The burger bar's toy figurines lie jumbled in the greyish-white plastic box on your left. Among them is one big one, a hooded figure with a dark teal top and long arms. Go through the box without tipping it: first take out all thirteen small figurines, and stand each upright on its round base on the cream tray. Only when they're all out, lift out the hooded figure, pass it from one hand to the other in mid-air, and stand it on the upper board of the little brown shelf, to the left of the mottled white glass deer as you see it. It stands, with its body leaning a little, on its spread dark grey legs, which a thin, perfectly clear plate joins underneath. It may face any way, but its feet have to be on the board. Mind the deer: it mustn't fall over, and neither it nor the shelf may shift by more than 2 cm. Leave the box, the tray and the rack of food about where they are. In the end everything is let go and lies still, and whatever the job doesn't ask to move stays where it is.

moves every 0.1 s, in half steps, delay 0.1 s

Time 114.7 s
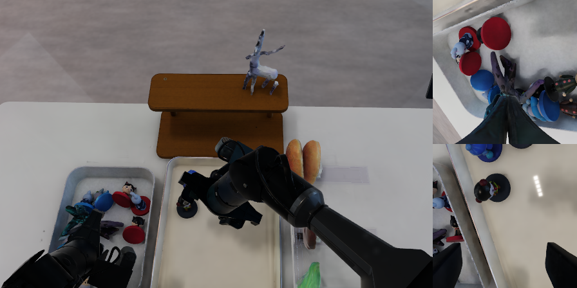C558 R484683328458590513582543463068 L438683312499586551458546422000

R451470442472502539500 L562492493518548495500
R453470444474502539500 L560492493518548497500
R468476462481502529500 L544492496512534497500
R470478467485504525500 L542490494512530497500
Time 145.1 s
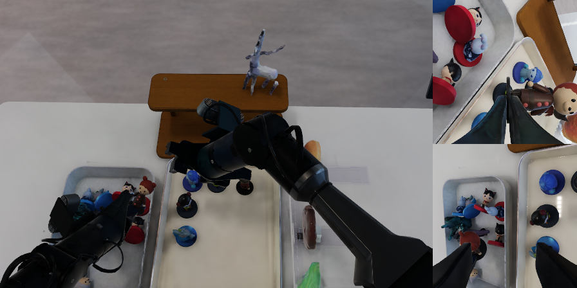C558 R478668341446581522582556494051 L452685331529567568552429548003

R490502493 L541488526518514493499
R490500493 L537488522516512495499
R490498493 L533488518512512495499
R490496491498496502500 L529488517512510495499
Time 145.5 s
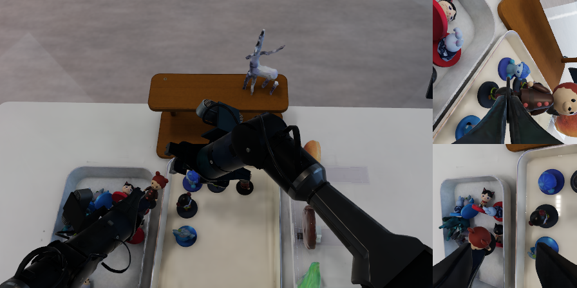C558 R478669341446582521583556494051 L457686334534562570554426540003

R490496491 L529486519512508495499
R490496491 L529484519512508495499
R490496491 L529484519512508495499
R490496491 L523482517512506493499
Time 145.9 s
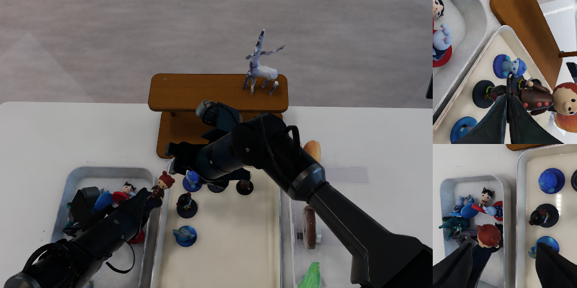C558 R478670341446582521583556493051 L459687335537561570555425536003

R490496491 L519480515510504496499
R490494493 L517480511508504496499
R492496492 L514480509508504498499
R494496494 L515482511508502496499
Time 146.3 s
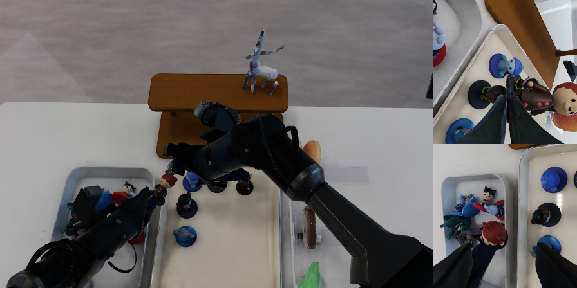C558 R477669341446581520582557494051 L460687336538559571554424534003

R498498496 L515482511508502496499
L510482509506502496499
L506486508
L504492504
